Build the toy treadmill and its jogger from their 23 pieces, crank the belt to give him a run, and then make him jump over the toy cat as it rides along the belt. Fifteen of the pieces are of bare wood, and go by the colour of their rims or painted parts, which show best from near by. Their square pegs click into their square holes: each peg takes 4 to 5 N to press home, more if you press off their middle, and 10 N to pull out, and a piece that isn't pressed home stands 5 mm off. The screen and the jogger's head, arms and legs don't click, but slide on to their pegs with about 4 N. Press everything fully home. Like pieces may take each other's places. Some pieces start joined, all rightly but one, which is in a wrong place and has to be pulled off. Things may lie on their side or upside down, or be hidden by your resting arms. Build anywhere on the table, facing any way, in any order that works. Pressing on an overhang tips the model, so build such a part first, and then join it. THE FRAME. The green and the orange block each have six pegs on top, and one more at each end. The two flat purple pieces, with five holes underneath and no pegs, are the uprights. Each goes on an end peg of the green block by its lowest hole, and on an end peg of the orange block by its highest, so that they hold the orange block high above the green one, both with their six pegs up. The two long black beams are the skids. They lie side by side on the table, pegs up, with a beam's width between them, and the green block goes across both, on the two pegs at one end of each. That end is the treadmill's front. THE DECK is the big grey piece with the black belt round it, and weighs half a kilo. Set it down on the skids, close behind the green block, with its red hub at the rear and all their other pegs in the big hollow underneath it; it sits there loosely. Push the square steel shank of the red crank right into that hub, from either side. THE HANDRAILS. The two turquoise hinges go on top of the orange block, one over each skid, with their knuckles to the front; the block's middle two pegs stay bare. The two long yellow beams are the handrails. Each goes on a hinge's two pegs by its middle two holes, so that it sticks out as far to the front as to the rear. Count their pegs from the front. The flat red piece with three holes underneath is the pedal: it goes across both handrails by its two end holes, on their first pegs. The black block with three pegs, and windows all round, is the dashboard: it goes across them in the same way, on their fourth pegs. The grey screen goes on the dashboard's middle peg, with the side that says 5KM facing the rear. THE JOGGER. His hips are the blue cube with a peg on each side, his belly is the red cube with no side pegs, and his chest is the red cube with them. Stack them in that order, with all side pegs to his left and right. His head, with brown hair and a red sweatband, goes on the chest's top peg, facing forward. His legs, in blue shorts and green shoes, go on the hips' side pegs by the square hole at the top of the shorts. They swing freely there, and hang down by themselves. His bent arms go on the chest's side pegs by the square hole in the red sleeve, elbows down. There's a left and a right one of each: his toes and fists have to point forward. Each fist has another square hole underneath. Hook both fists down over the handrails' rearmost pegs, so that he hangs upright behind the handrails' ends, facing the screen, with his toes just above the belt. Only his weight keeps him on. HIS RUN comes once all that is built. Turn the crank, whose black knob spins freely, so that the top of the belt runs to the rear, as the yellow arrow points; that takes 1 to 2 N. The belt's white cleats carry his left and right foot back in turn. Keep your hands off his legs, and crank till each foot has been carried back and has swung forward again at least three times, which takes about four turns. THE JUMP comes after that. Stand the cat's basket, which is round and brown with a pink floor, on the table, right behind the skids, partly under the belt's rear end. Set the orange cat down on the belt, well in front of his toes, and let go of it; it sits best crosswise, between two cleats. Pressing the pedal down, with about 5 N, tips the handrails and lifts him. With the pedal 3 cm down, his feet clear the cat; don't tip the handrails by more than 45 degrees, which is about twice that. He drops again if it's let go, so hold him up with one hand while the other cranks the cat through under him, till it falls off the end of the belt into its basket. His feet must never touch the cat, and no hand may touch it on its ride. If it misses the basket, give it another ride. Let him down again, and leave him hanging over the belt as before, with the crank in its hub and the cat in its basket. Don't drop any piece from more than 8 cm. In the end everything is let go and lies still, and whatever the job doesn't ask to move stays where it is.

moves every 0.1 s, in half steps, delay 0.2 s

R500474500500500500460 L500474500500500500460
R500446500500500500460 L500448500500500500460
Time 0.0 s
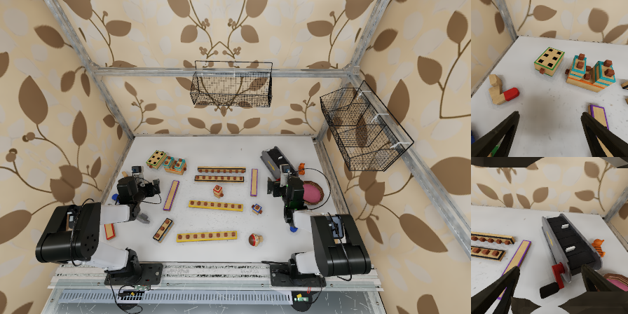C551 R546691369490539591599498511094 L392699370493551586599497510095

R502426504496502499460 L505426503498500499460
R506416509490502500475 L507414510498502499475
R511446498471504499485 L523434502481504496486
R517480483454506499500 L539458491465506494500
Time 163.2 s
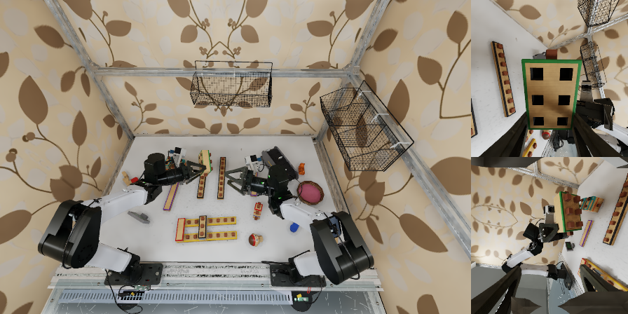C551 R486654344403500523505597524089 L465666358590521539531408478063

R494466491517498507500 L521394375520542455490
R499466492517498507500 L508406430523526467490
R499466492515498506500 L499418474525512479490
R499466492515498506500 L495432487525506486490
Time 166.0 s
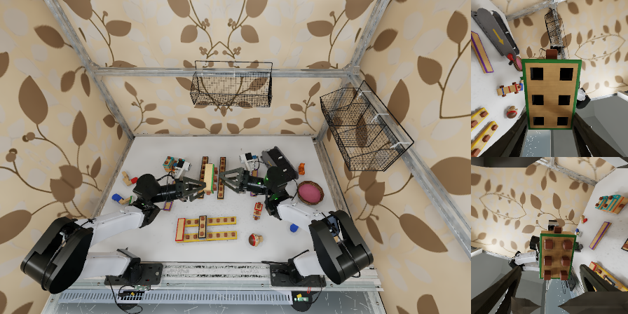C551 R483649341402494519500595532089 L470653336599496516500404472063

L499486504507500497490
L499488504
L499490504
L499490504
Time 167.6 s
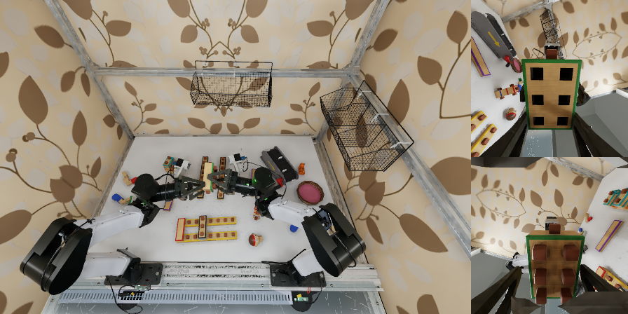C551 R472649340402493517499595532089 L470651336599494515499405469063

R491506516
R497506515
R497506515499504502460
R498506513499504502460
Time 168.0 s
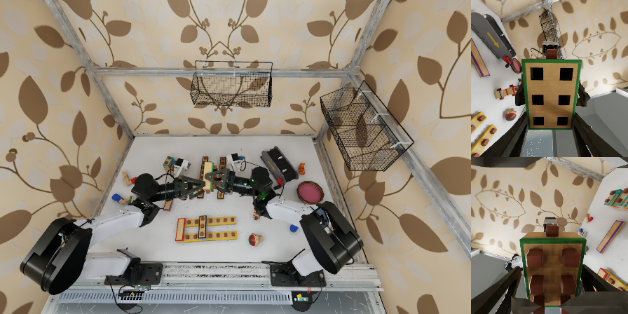C551 R470649340402493517499595532089 L470651336599494515499405469063

R496506512499504502468
R496504512499504502476
R498506513499504502476
R498506513499504502476
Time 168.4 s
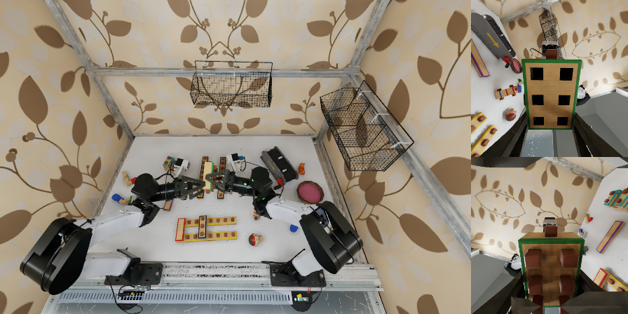C551 R470649340402493517499595532063 L470651336599494515499405468063

R496506512
R496506512
R496506512
R496506512
R496506512
R499504512
R500502510
R499500509
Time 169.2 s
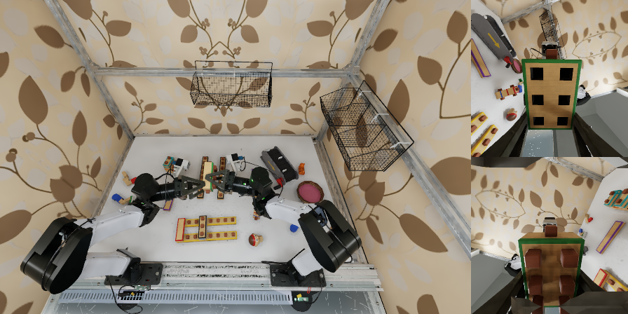C551 R470650341402493517499595532063 L470651336599494515499405468063

R499500509 L500496500
R500500507 L500496500
R499500509
R500500507
R501500508
R499500509 L500496500500498500518
R500500507 L500496500500498500518
R500500507 L500498500500500500515
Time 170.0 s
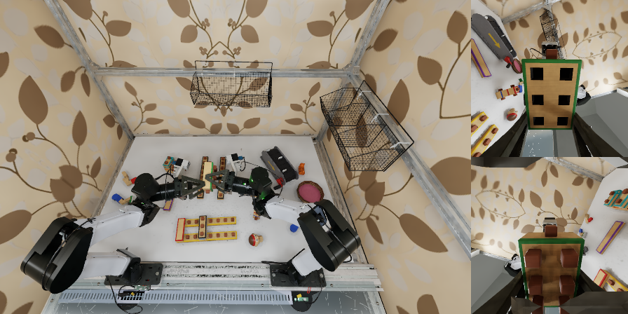C551 R470650341402493518499595532063 L470651336599494515499405469065

R500496503 L498508496
R502496501 L499508494
R502496501 L499508494
L499508494
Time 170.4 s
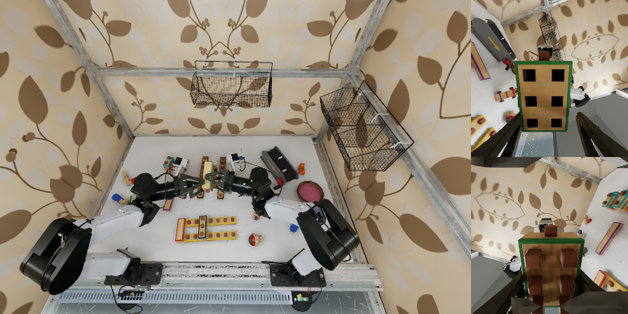C551 R470650342402493519499595531063 L470650337598493517499405468080

R502496501 L499508494
L499508494
R502496501 L499508494
L499508494
L502508494
L502508494
L501508496
L500508497
L501508498
L500508500
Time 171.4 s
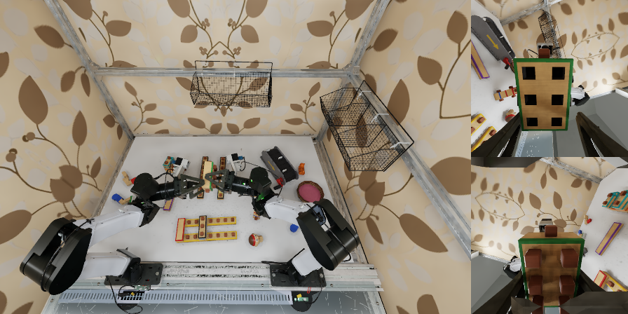C551 R470650342402493519499595531063 L470650336599493515498405468080

L500508500
L499508502
L500508500
L500508500
L500508500
L499508502
L499508502
L500508500
L500508500
L500508500
L499508502
L499508502
L500506500
L500506500
R527496504 L473508496
R554496507 L447510494
R554496514501500498490 L435512495497496500500
R541506512501502496490 L439518493494496501500
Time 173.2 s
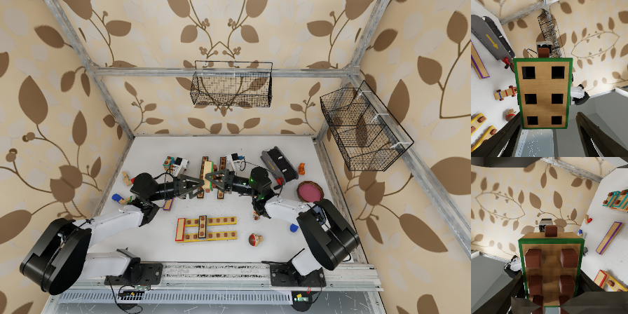C551 R472649343402492519499595532063 L467649337598493516499406466080

R491526543506504477490 L456528530490482510500
R456540579514510463490 L467534570488464516500
R433556612525512447490 L465546600486448530500
R423590619528516434490 L457558619484436540500
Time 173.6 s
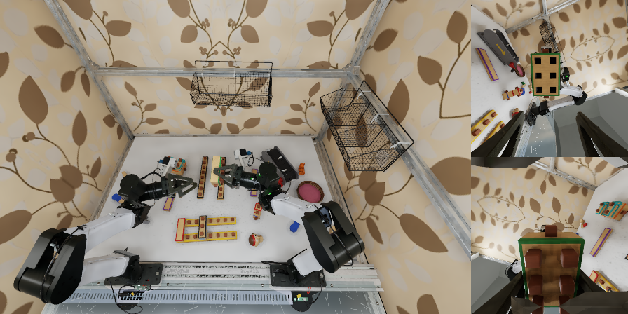C551 R476648348403495522503594534063 L459649338597494521502406465080

R425626601527510421490 L440580612481434555500
R434644586528506412490 L429598597478434565500
R448650563529496408490 L417612568474442577500
R459650544530486403490 L407618544471448585500
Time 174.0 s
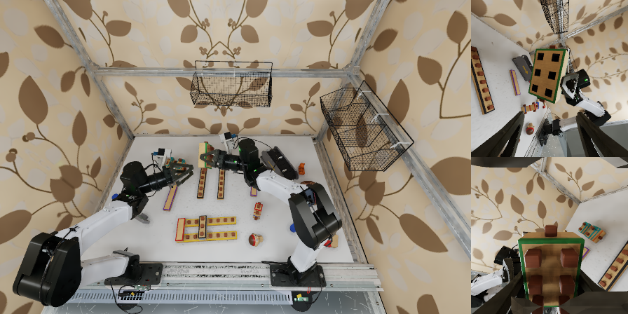C551 R462654369406520529532580550063 L453652356586512550530409471080

R474648519528476402490 L399614514468458590500
R484646501525466403490 L391610491467466594500
R501644481522458403490 L385602465463476597500
R509640470520452406490 L381594447460484597500
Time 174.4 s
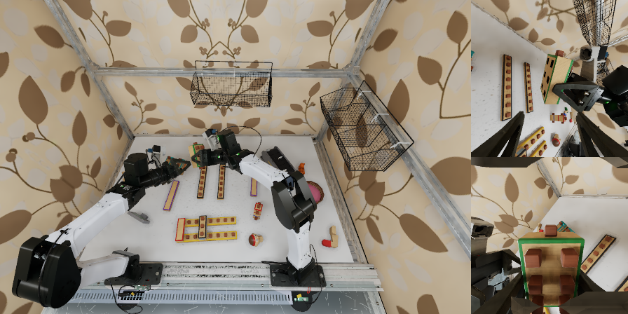C551 R454666378417548529554555564063 L444661363565541564562423486080

R524634453516444408490 L377580427458492597500
R532626444512438410490 L373570412454498595500
R542614437507434414490 L373554395450506594500
R550606430503430416490 L373542385447512592500
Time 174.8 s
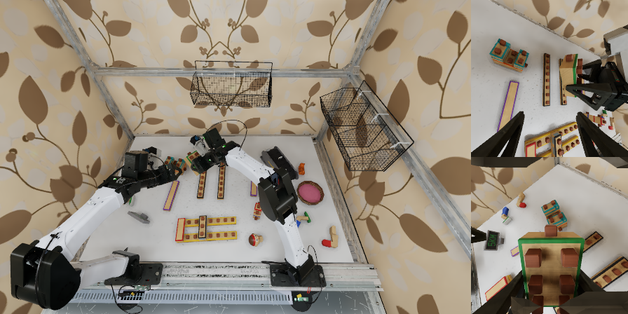C551 R452680377436574522554522581063 L430669359536570562589455499080

R558600421496426419490 L405534406456510569500
R565596416494422419490 L435530429466506544500
R563608422489436433490 L459528451476502527500
R562618431485448445490 L473522466483498517500
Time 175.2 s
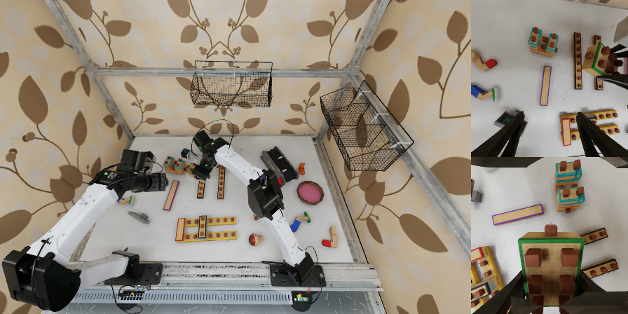C551 R456690371463592511525498597063 L416672348508588547600492498080

R550598447485466460490 L479516475487498511500
R537574462486480471490 L482514477489496509500
R525554469488488479490 L485514480490498507500
R519542470487492484490 L485514480488496506500
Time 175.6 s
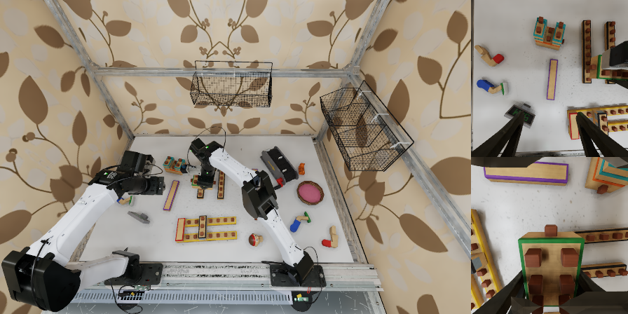C551 R461698366477597505507497600063 L414673347504589545600496497080

R518542468486494485490 L485514480488496506500
R518542468486494485490 L485514480488496506500
R518542468486494485490 L487512481491496506500
R518540468486494485490 L486512482491496506500
